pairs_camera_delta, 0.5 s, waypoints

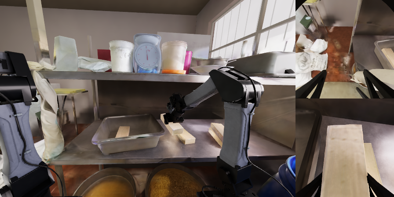R 165 171 730, -12 57 82, 98 -6 18, 76. L -619 6 503, -5 39 92, 100 0 6, 92. Camera 424, 2 -98 -19

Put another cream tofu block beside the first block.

R: position x=-8 y=+55 z=+17 rotation rx=-2.0 ry=-2.5 rz=+1.8 grip=-3 | L: position x=+0 y=+0 z=+0
